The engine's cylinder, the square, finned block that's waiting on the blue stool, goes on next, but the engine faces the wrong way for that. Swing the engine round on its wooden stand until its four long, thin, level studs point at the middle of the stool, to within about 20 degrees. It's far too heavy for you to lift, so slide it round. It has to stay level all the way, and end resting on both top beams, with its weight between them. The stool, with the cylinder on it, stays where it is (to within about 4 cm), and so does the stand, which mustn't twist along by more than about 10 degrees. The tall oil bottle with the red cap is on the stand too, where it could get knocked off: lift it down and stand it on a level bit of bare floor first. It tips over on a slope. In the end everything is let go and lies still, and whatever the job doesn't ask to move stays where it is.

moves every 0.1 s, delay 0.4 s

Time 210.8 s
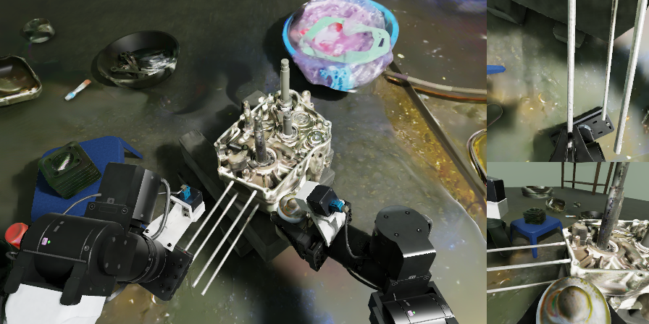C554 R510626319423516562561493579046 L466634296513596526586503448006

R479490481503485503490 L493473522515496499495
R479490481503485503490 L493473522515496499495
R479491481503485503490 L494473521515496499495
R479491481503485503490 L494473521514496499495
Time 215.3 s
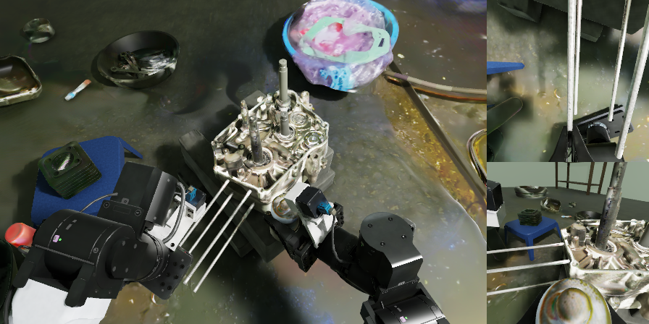C554 R507626320426516566565492575046 L463634298500596529583516447005

R495496500 L504499501498504493495
R495496500 L501499502498504495495
R495496500 L500499503499503496495
R495496500 L500499503499503498495
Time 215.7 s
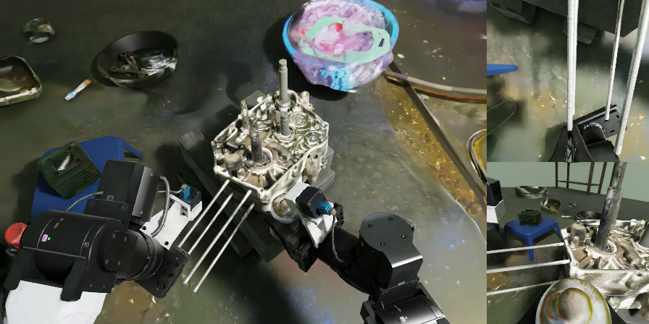C554 R507626320426516566565492575046 L463633298506596527584510446006

R495496500 L500499503500503499495
R495496500 L500499503
R495496500 L500499503
R495496500 L500499503
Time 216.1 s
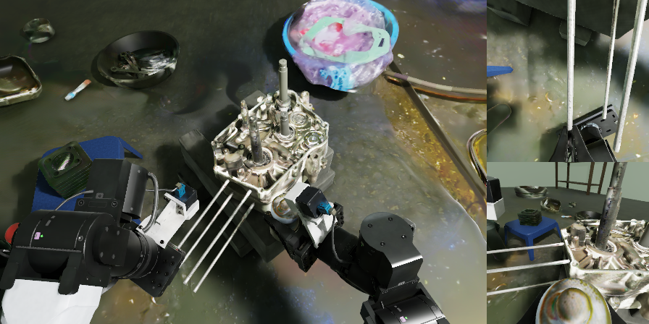C554 R507626320426516566565492575046 L463633298511596526584505446006

R495496500 L500499503
R495496500 L500499503
R495496500 L500499503
R495496500 L500499503
R495496500 L500499503
R495496500 L500499503
R495496500 L500499503
R495496500 L500499503
R495496500 L500499503500503500532
R495496500 L500499503500503500532
R495496500 L502501503500503499522
R495496500 L508512502496504496500
R495496500 L509513502495503495500
R495496500 L509511502496502495500
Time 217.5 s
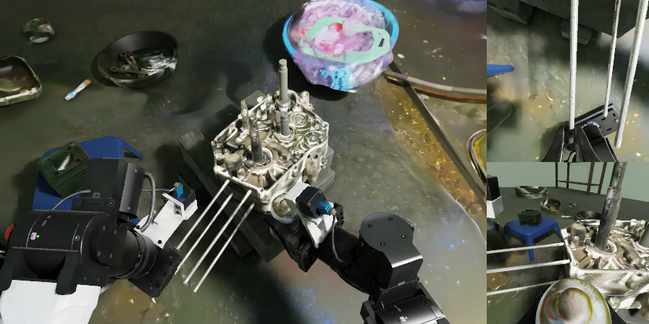C554 R507626320426516566565492575046 L461632297508596527584508447024

R495496500 L508507503498502495500
R495496500 L506503503500501496500
R495496500 L504500502
R495496500 L502499502
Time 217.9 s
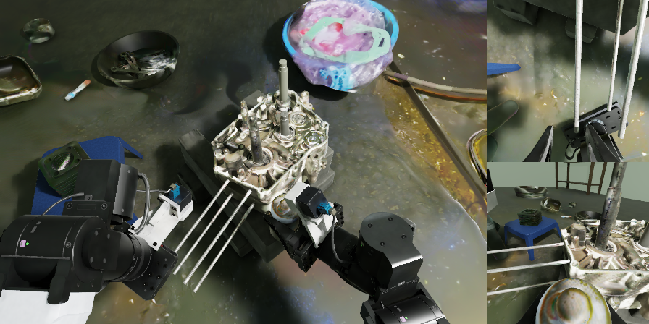C554 R507626320426516566565492575046 L461632297508596526583508445036

R495496500
R495496500
R495496500
R495496500
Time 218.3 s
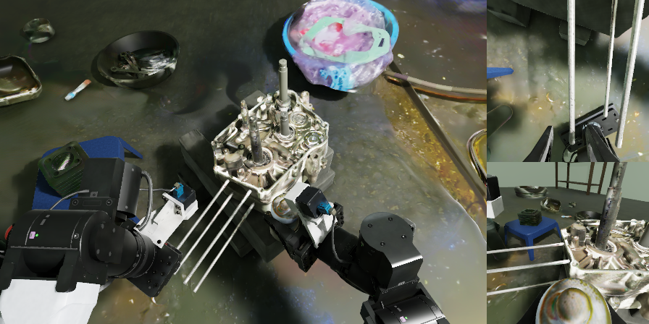C554 R507626320426516566565492575046 L463633298512596526582505444036

R495496500
R495496500
R495496500
R495496500
R495496500
R495496500 L500490496
R495496500 L501481493
R495496500 L508481488498499497500
R495496500 L513488485496499495500
R495496500 L516498482494499494500
R495496500 L513499486495499495500
R495496500 L511499488496498495500
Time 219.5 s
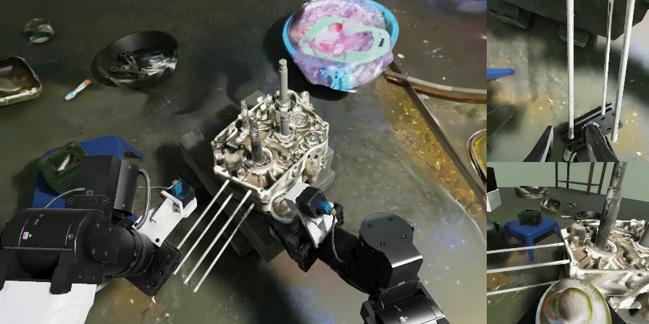C554 R507626320426516566565492575046 L463629298512595528583506444036

R495495500 L510500490496498495500
R495496500 L511500489496499495500
R495495500 L511500489496499495500
R495496500 L510501489496499496500
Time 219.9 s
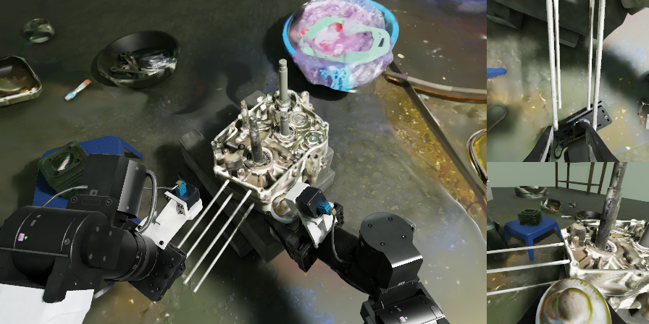C554 R507626320426516566565492575046 L467628295516596524583500444036

R495496500 L510501489496499496500
R495496500 L509501490496499496500
R495496500 L506502492497499497500
R495496500 L503502493497499498500
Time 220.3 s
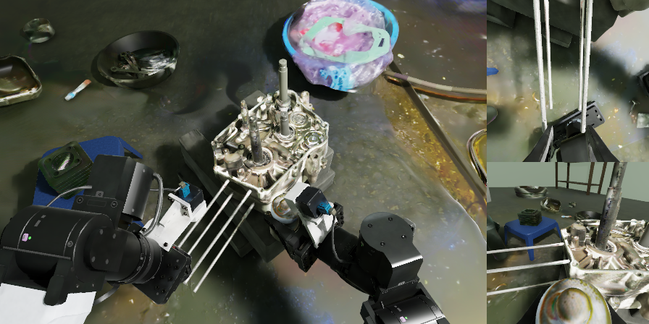C554 R507626320426516566565492575046 L469628293520596522583496445036

R495496500 L502502494
R495496500 L502502494
R495496500 L502502494
R495496500 L502502495
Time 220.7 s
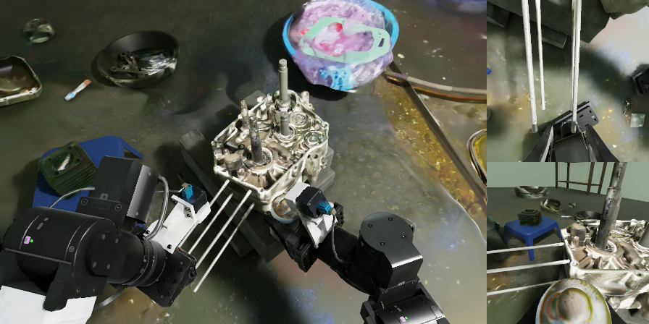C554 R507626320426516566565492575046 L471628292522595521583493445036

R495496500 L501501496
R495496500
R495496500
R495496500
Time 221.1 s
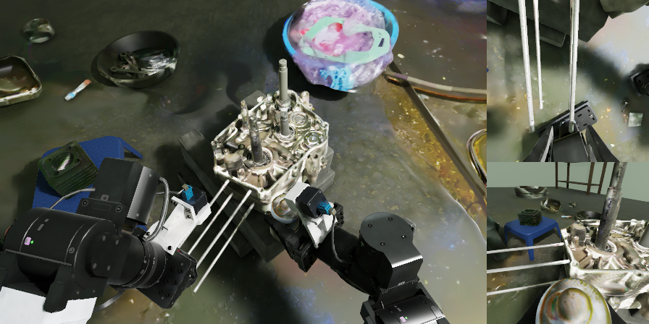C554 R507626320426516566565492575046 L471628291522595520584492446036

R495496500
R495496500
R495496500
R495496500 L502507502
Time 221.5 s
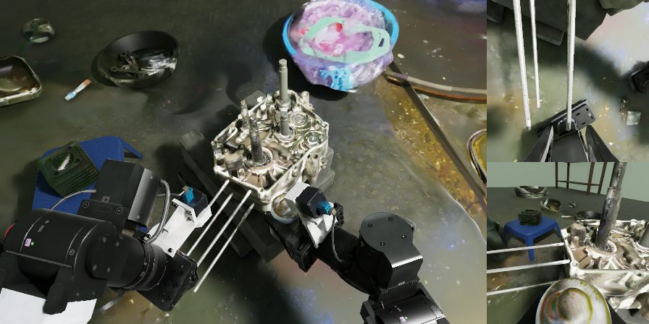C554 R507626320426516566565492575046 L472628290523596519584491446036

R495496500 L503513503
R495496500 L504516504
R495495500 L503509507
R495496500 L503506509504499500500
R495496500 L503505509504499500500
R495496500 L503507508504499500500
R495496500 L502507509503499500500
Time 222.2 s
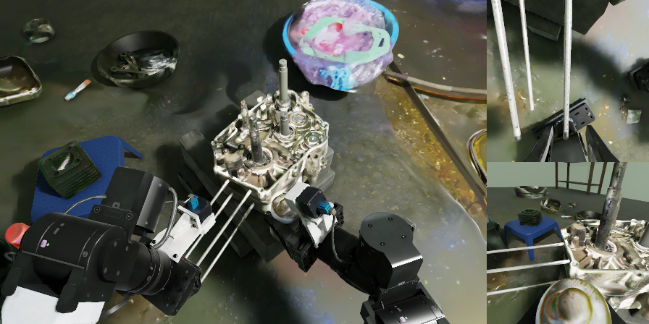C554 R507626320426516566565492575046 L472633289522596515583489445036

R495496500 L501507509504499501500
R495496500 L501507509503499501500
R495496500 L501505508503499501500
R495496500 L499501508504499501500
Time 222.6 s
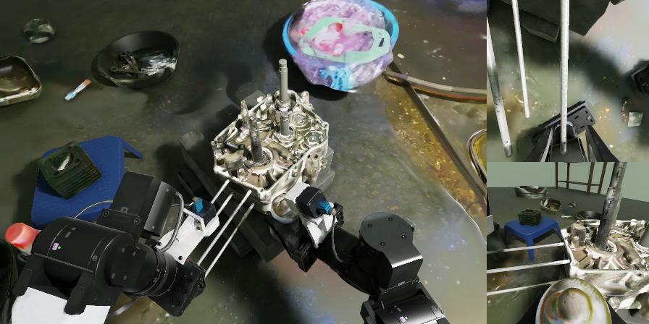C554 R507626320426516566565492575046 L474635290523596516583489445036

R495496500 L499499508504499501500
R495496500 L498499507504499501500
R495496500 L498499506503499501500
R495496500 L498499506503499501500
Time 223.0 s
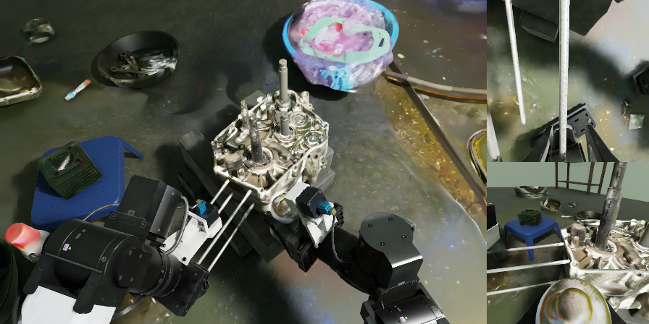C554 R507626320426516566565492575046 L474638290524596516583489445036

R495496500 L498499505
R495496500 L498499504
R495496500 L499500503
R495496500
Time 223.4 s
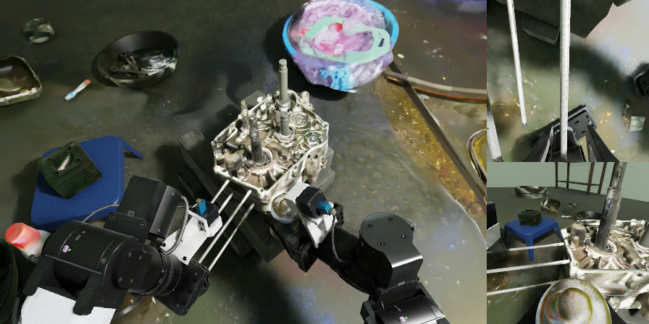C554 R507626320426516566565492575046 L474638291524596517583489445036

R495496500
R495496500
R495496500
R495496500
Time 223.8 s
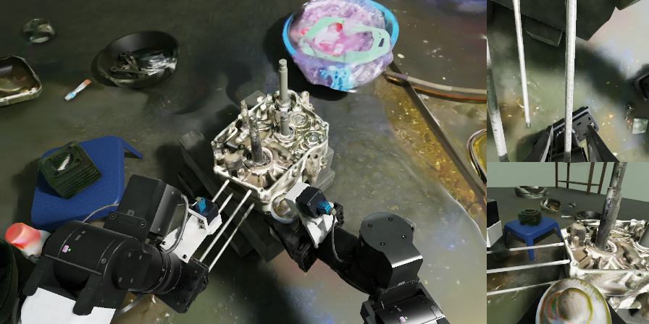C554 R507626320426516566565492575046 L474638292523595519583491445036

R495495500 L500500499499500500464
R495496500 L500500499499500500464
R495496500 L500500499499500500485
R495496500 L501500498
R495496500 L501500498
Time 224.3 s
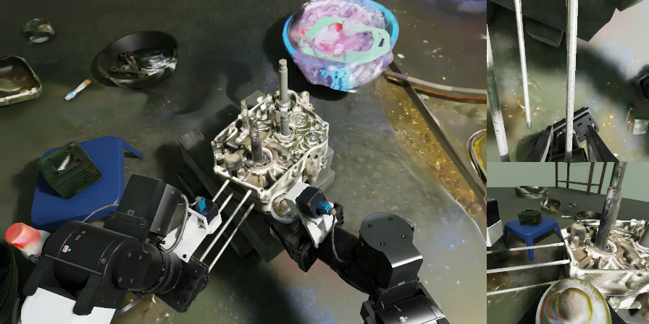C554 R507626320426516566565492575046 L474638292523595520583491445026

R495496500 L501500498
R495496500 L501500498
R495496500 L501500498
R495496500 L501500498
R495496500
R495496500
R495496500
R495496500
R495496500
R495496500
R495496500
R495496500
R495496500
R495496500
R493495499501497501490 L500497501501499500497
R492494498501497502490 L498495502503499501497
R492494498501497502490 L498495503503499501497
R490493497502496502490 L497493504504498501497
R488492497502495502490 L496490505506498502497
R488492497502495502490 L496490506506498502497
R488492497502495502490 L496490505506498502497
R488492497502495502490 L496490505506498502497
R488492497502495502490 L496490505505498502497
R489492497502495502490 L495490505505498502497
R489492497502495502490 L495490506506497502497
R489492497502495502490 L496490506506498501497
R489492497502495502490 L496490505505498501497
R488492496502495502490 L496491505505498501497
R489492497502495502490 L497491505505498501497
R489492497502495502490 L497491505505499500497
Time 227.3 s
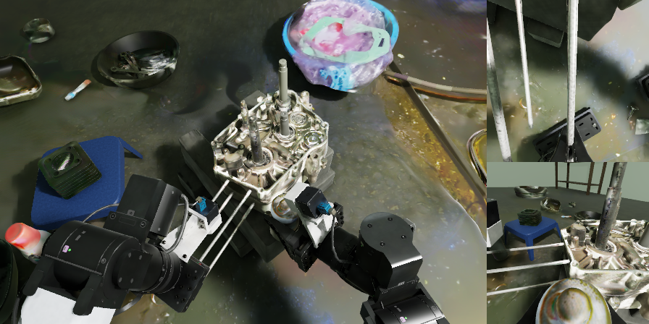C554 R507626320426516566565492575046 L474638292522596520583493445004

R489492496502494502490 L498491504505499500497
R489492496502494502490 L498491504504499500497
R489492496502494502490 L498491504504499500497
R489492496502494502490 L498491504504499500497
